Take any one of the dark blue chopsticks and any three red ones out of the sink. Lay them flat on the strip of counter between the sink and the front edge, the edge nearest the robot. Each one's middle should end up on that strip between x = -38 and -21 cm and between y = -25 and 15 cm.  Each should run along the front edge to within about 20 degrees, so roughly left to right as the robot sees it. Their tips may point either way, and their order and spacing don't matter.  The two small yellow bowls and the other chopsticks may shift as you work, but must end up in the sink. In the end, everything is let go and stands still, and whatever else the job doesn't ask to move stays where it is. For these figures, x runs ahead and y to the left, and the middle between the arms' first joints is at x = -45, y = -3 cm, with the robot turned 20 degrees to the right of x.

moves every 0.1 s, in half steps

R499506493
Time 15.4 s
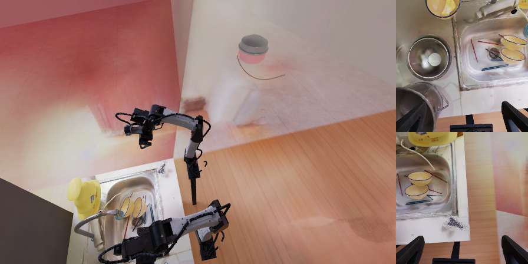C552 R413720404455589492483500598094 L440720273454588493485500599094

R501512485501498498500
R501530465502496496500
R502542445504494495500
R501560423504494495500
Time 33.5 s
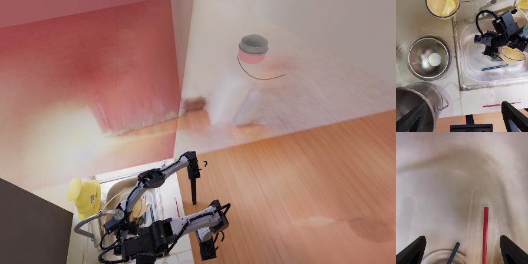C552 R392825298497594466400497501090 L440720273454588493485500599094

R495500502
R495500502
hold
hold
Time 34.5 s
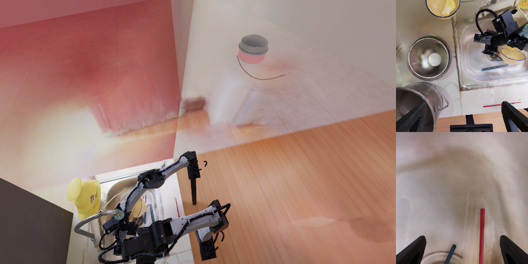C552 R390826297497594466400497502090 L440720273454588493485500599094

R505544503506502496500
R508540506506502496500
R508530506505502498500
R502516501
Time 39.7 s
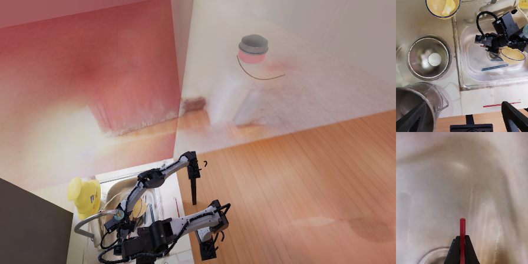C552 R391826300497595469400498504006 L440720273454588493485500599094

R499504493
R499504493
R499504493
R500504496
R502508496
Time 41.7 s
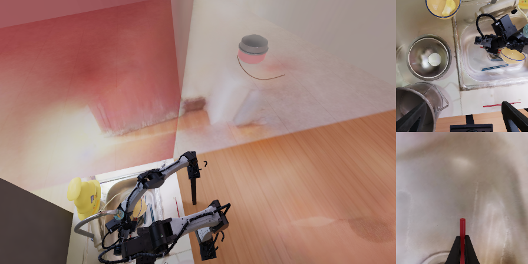C552 R393829300499595469400500504006 L440720273454588493485500599094

R559462464493516506495
R584428449489520510495
R601412446490524511495
R587382453490520515495
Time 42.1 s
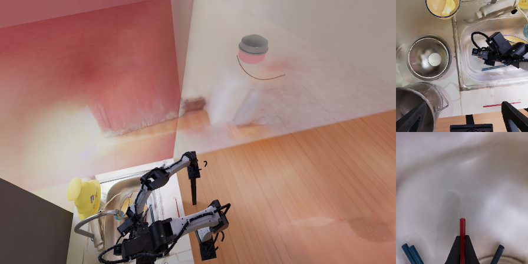C552 R410831300503596472400505508006 L440720273454588493485500599094

R559356455491518520495
R531340468492510521495
R520338485497502521495
R525344508502492514495
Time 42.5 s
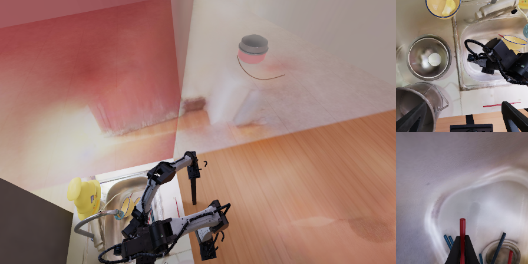C552 R421811293497595469400500508005 L440720273454588493485500599094

R538352527508486511495
R556352540510478507495
R572346545507470508495
R601356548504470506495
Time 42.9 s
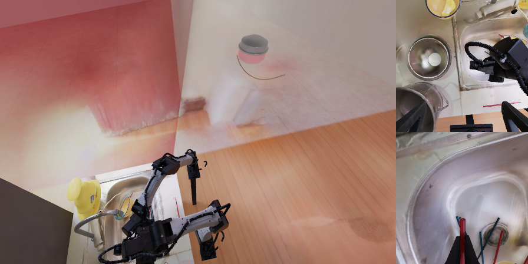C552 R428792296499596471400498498005 L440720273454588493485500599094

R626374555503470504495
R654420558502474501495
R665454554501478498495
R649496544499484497495
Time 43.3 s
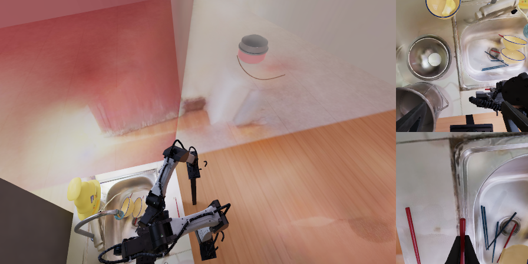C552 R453783305505597475402500481006 L440720273454588493485500599094

R624520528492490498495
R580530509486496502495
R551530495481500502495
R521514479476504504495
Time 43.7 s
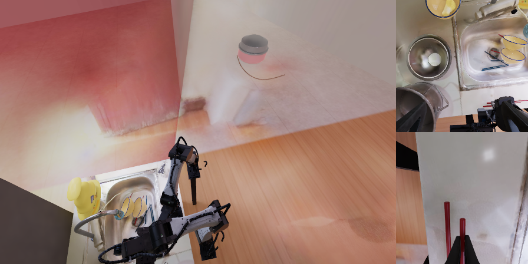C552 R468792312509598480403504475006 L440720273454588493485500599094

R505504471476504504495
R500498471478504505495
R500496476483504503495
R501500483488504503495
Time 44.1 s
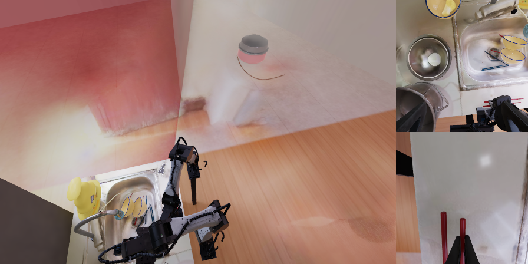C552 R468795309508596473403501475006 L440720273454588493485500599094

R505502489490504502495
R505502494493504501495
R506502496493504501495
R505502498
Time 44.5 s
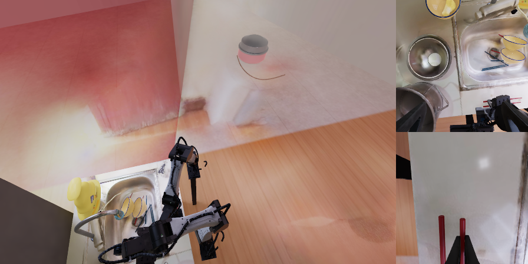C552 R468795308507596471403500475006 L440720273454588493485500599094

R507502499
R505502503497504501514
R505502503497504501511
R505502504499502502509
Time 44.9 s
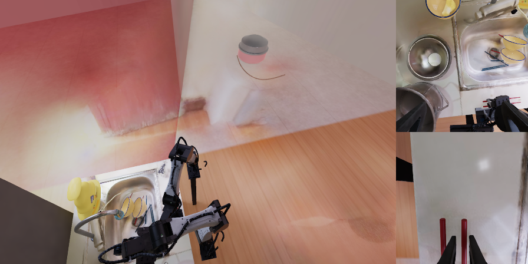C552 R468795307508595470403500476016 L440720273454588493485500599094

R502502505
R502502505
R502502505
R502502505
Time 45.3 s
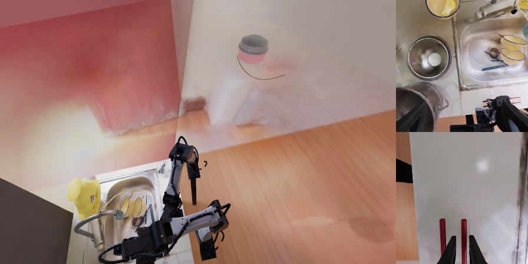C552 R468795307507595469403500477016 L440720273454588493485500599094

R502502505
R502502505
R502500505
R502500505
R502502505
R502502505
R502500505
R502500505
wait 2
R501488503
R501476503
R496450509501506498500
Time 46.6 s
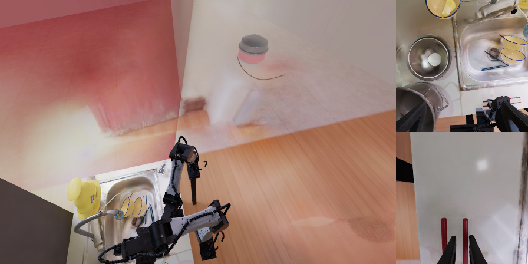C552 R469795308507595470403499477016 L440720273454588493485500599094

R489426515501512498500
R469396528496526500500 L496508503501498498500
R450370532488538501500 L493516506503496495500
R429360553487550505515 L485540513505490489500
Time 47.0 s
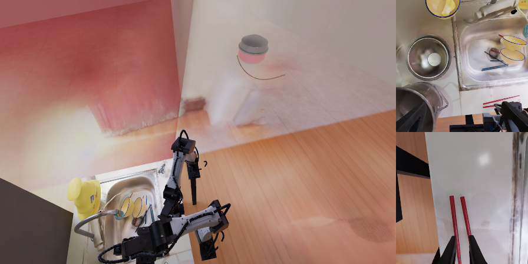C552 R468784314506596472401502485020 L440720274454589493484499599094

R411368575489560504515 L475562521510484483500
R407384593492564503524 L462596529515476474500
R412398607497564501517 L451614530518468471500
R417408615497564501525 L445630536519460469500
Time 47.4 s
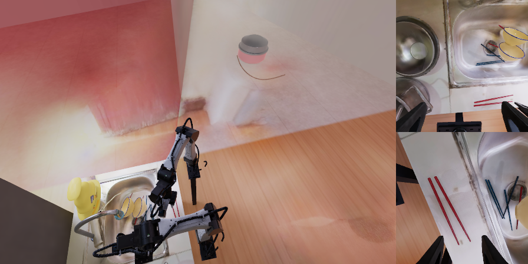C552 R455767328496595468401501516050 L435735280468595499476493597094

R419410619497562501516 L442634539519454469500
R419408619496562505524 L442636543521452470492
R424408619495562506516 L444638544520450472492
R425402617494562508525 L448640549522450473491
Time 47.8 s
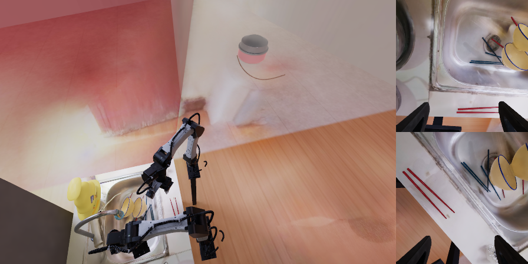C552 R445759345488595471410502543077 L428753286484599503459490591087

R423392616490562511517 L449640556524450474495
R423388616489562515509 L450640563529450476493
R427390621490560515500 L454642569532448475495
R434392621492560516500 L459642572535448477493
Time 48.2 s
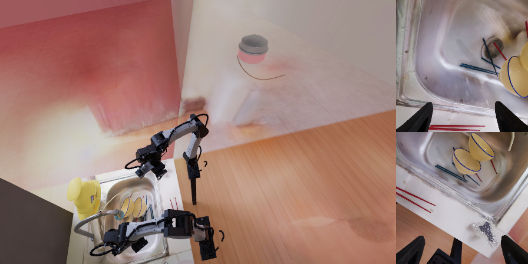C552 R432745366476594476431501573093 L419778294497599513435488575077

R436392622492558516500 L462642575535448477500
R439394624494558517500 L468634571534452480494
R443394626493556519500 L473624567531454481500
R449406613496550518500 L476610560526456482493
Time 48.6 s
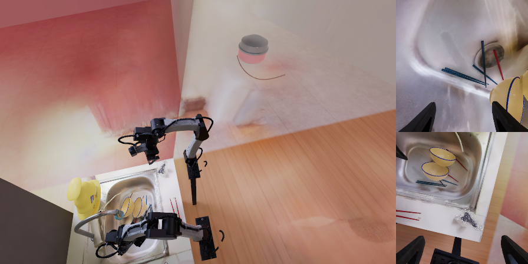C552 R423734384466592483455500589093 L414797301501597524421486559071

R451418603497544516500 L478602551523456480495
R460434580497534512500 L480596548516456476500
R463440569497530512500 L476590546511456476500
R471448548498520513500 L471572544508460479500
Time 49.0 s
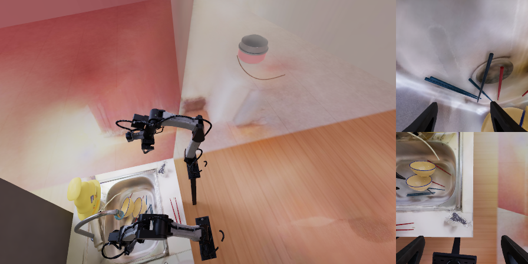C552 R416725400460591491478500597093 L410815307505595532408492538066

R475454535498514514500 L473560543505462480500
R481460522498508513500 L482542533504470482500
R482464516498506513500 L493530530503478484500
R481466511498504513500 L503518521504486486500
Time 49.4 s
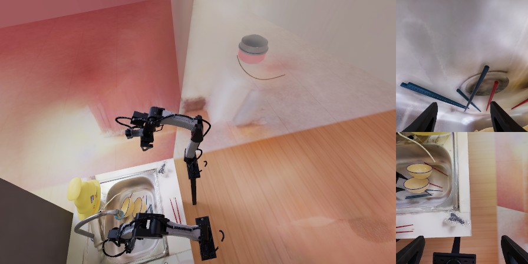C552 R416724403460591492481500598093 L406820311505594532403496526066

R482468509498504514500 L508512517503492488500
R482466509498504514500 L511512514505494489500
R482466509498504514500 L511512514505496489500
R483470508498502513500 L514512513505498489500
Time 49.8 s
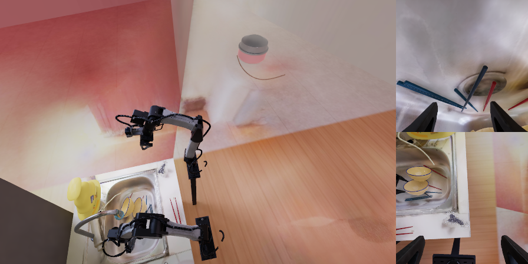C552 R415722404458590493482499598093 L405821311505594533403497523066

R488482503498500508500 L514512513504500491500
R489492499 L515510511502500490500
R492498498 L515506510502500492500
R494496499 L513500506501500494500
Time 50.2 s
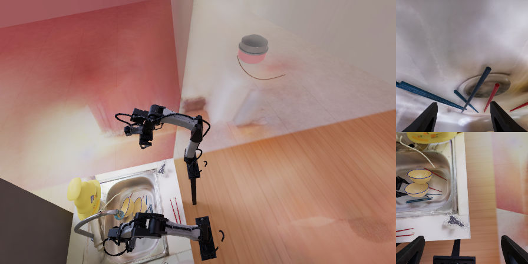C552 R414721404457590492483500599093 L406822313507594534403499523066

R494496499 L511498501
R496496500 L508498497
R496496500 L505500498
R496496500
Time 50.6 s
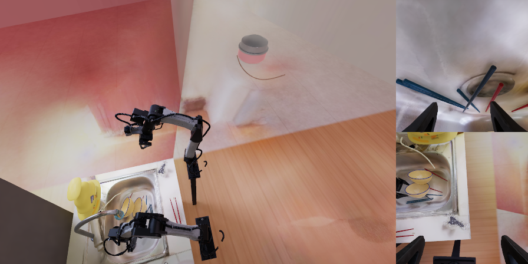C552 R414720404456589492483500598093 L407822313509594534403501523066

R497496501
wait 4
L496502500498502499500
L493506501496502500500
L487516505494504499500
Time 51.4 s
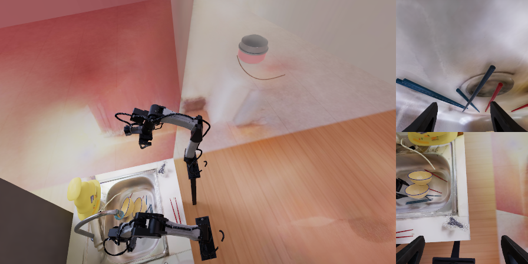C552 R413720404455589492482500598093 L406822313509594534403501523066

L484528506491506500500
L489538504489504499500
L496542500490504498500
L496536494491502500500
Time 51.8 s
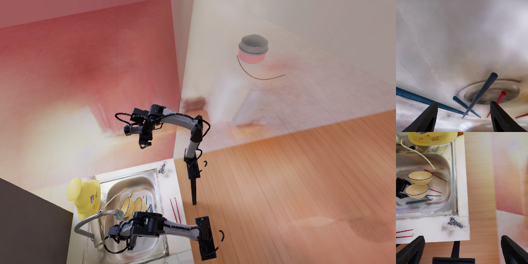C552 R413720404455589492482500598093 L406826315511594534403502525066

L489528490492500503500
L486520491493500506500
L484518492493500506500
L484516492494500508500
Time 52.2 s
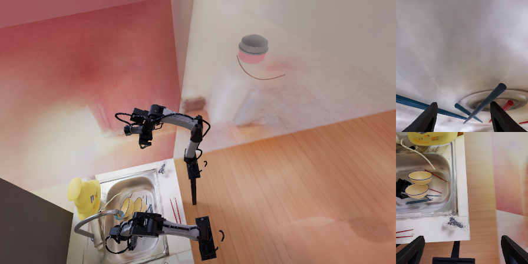C552 R413720404455589492482500598093 L407829315513593533403505525066

L482514491494500508500
L482512491494500508500
L486512493493500506500
L486512491493500506500
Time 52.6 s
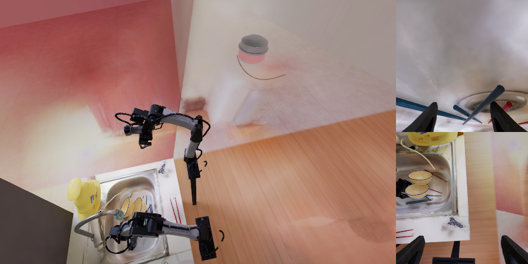C552 R413720404455589492482500598093 L406829315512594533403504525066

L486512491493500506500
L486510493495500506500
L487510494496500505500
L493510497496500503481
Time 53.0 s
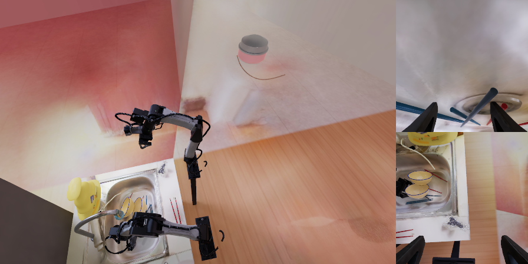C552 R413720404455589492482500598093 L404830315510594532403502525062

L497510496497502501481
L506508496498500499473
L510508498499500497482
L510508498499502497460
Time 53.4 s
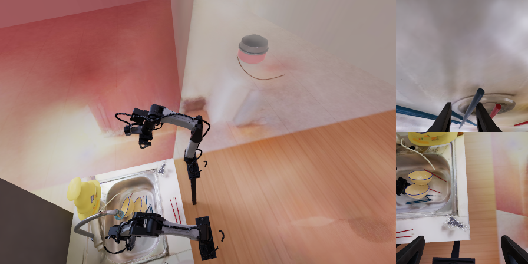C552 R413720404455589492482500598093 L403830314509595531403501525021

L510508498499502497469
L512508499499502497488
L514508498500502496495
L514508498500502496495
